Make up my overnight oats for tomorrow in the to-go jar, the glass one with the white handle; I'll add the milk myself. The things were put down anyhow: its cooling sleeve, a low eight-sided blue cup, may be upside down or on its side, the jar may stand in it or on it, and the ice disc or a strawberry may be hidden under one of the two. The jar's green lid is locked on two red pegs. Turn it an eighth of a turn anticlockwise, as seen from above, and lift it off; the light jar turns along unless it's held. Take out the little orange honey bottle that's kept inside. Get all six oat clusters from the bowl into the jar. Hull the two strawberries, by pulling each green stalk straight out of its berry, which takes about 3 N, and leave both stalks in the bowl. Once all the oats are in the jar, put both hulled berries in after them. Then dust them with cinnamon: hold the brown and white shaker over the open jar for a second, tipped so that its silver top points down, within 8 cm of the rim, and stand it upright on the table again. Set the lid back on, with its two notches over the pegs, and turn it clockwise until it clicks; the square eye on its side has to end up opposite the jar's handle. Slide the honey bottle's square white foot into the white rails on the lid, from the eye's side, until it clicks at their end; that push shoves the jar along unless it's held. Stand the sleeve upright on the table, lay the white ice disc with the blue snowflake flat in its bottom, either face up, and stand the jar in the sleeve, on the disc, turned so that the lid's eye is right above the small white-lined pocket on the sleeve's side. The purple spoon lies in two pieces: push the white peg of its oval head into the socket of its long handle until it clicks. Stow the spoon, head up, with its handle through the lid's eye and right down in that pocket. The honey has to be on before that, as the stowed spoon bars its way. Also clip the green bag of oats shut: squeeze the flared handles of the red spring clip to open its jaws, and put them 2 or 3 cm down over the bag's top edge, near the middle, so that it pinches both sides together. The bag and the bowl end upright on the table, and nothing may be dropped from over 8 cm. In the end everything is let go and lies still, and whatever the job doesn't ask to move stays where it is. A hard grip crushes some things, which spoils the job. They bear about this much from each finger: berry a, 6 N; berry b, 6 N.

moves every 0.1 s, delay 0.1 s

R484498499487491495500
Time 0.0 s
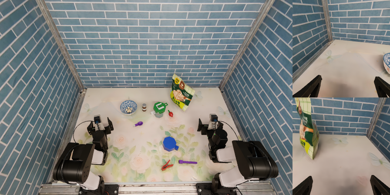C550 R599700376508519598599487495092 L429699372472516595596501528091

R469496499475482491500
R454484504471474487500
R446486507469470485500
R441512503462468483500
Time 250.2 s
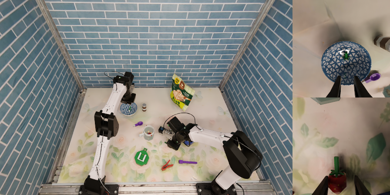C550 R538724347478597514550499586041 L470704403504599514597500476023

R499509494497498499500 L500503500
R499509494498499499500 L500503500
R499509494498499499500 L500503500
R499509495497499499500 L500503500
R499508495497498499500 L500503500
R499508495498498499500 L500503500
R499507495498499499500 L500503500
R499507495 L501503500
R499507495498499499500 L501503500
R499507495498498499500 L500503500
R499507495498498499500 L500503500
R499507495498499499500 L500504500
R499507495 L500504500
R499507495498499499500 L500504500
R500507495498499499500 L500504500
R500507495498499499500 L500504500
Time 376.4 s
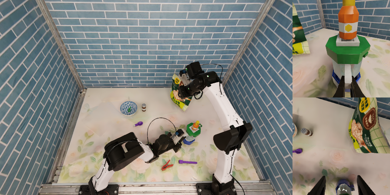C550 R555663395484589544593499536049 L559706348585521548549500413010

L499510499
L500509500
L500509500
L500509500
L500509500
L500509500
L500509500
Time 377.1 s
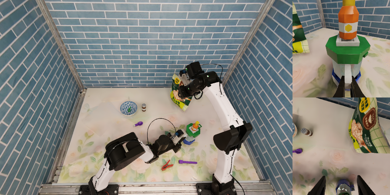C550 R555663395484589544593499536049 L558707348585521548549500413010

L500508500
L499508500
L499508500
L499507500
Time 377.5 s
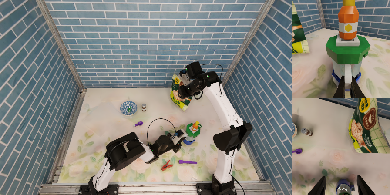C550 R555663395484589544593499536049 L558707348585520548549500413010

L499507499
L499507500
L499507500
L499508500
L499507499
L499507500
L499507499
L499507500
L499508500
L499507500
L499508500
L499508500
L499507499
L499507499
L499508500
L499507500
L499508499
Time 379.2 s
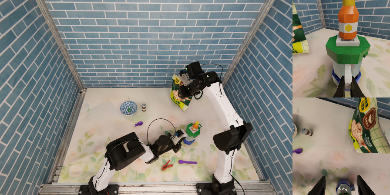C550 R555663395484589544593499536049 L559707348585520548549500413010

L499507499
L499507500
L499507500
L499507500
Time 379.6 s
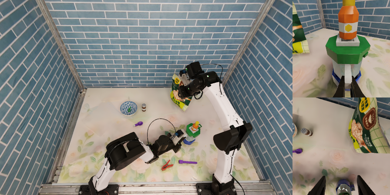C550 R555663395484589544593499536049 L559707348585520548549500413010

L499507499
L499508500
L499507500
L499507500
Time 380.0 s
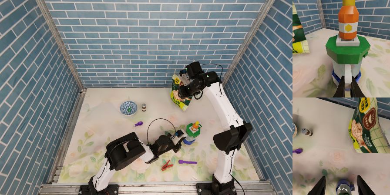C550 R555663395484589544593499536049 L559707348585520548549500413010

L499507499
L499507499
L499507500
L499507500
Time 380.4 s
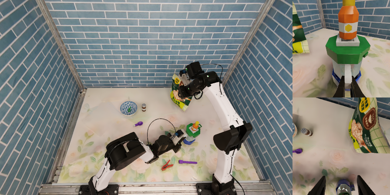C550 R555663395484589544593499536049 L559707348585520548549500413010

L499507499
L499507500
L499507500
L499507500
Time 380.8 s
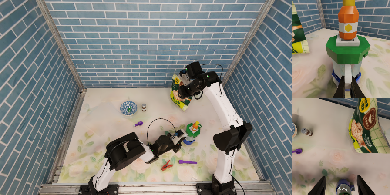C550 R555663395484589544593499536049 L559707348585520548549500413010

L499507499
L499507500
L499507500
L499507499
L499507499
L499508499
L499510499
L499510499
L499510499
L499509499
L499509499499500503491
L499509499499500503491
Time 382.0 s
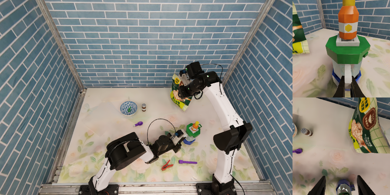C550 R555663395484589544593499536049 L559708348585520548549500413010

L499508499
L499504499
hold
L500498499
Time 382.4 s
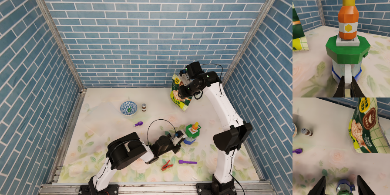C550 R555663395484589544593499536049 L558710348585522548549500413010

L500498499
L500498499
L500498499
L500498499
L500498499
L500498500
L500497500
L500497500
L500497500
L500496500
L500496500
L500496500
L500496500
L500496500
L500496500
L500496500
L501500501
L501504501
L502507501
L502507501
L502507501
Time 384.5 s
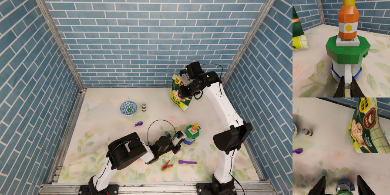C550 R555663395484589544593499536049 L558712348585524548549500413010

L503507502
L503510502
L503512502
L503512502
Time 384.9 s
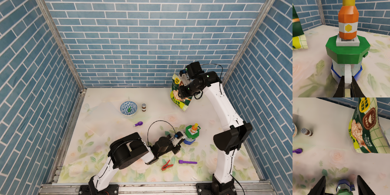C550 R555663395484589544593499536049 L558713348585522548549500413010

L502511501
L502510501
L502510501
L502510501
